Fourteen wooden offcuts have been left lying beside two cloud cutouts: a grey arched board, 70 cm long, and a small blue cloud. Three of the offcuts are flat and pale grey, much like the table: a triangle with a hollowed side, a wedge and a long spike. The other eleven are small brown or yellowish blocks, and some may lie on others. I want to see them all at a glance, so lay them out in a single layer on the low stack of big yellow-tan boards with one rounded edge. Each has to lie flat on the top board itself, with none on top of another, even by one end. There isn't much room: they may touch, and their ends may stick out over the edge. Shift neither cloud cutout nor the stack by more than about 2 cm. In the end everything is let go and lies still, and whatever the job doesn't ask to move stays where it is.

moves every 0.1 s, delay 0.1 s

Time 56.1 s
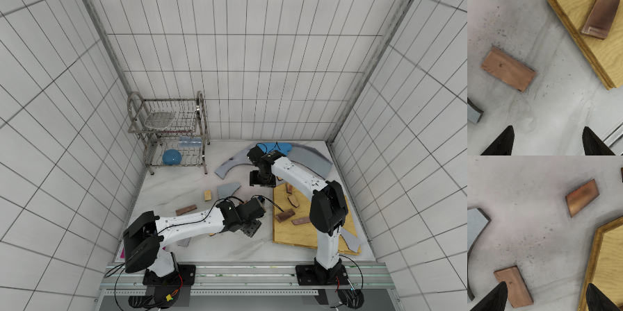C550 R533698366499597523600503492071 L515699322527591530578498438068

R442501501511505499505 L404507493491472510505
R443500501511504499500 L403507490490473510500
R446501501511504500505 L404508487489474510506
R449504500510504499500 L406509484488475509500
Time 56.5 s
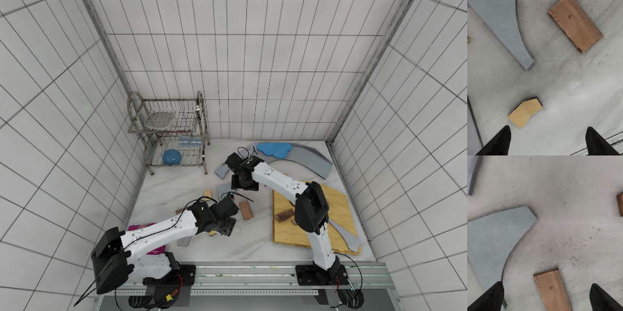C550 R513700365500595531600503493077 L487700322514595529593498464075

R454510498509504498505 L410513481487477508505
R456514498509504498500 L415517479486479508500
R465520498508503498500 L426525478486484507500
R472523499508503499500 L436532478487489505500
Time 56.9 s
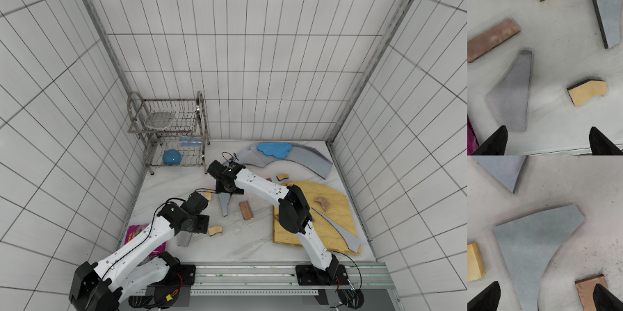C550 R499706363501593537600502493081 L459704320502597523600499495079

R481522501507503500500 L457538481489496503500
R486520505506503501500 L475539485493501502500
R491513504505503501500 L492525493497506501500
R494509503504502500500 L498512499500505500500
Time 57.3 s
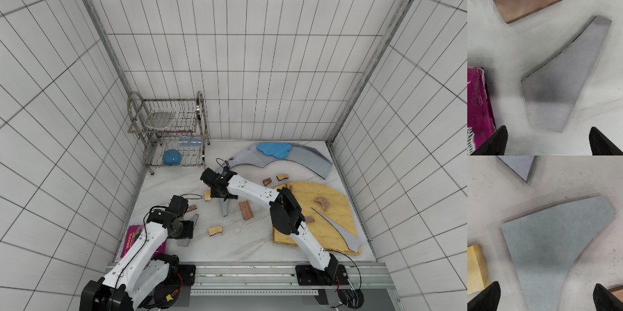C550 R495712363502592540600502492081 L448716314499599512600501503079

R496505501503502500500 L499502503501503500500
R496503501503502500500
R497503500503501499500 L498502498
R497504500 L498502496
